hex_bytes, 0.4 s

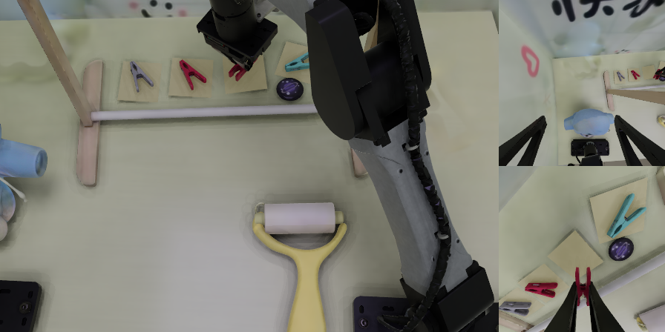R -18 645 486, 8 100 5, 81 -4 -58, 17. L -420 381 394, 2 87 49, 100 1 -5, 93. Camera 703, -1 90 43, 100 1 0

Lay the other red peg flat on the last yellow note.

7FF7EA8DD8028027DCE65800800800800800800000
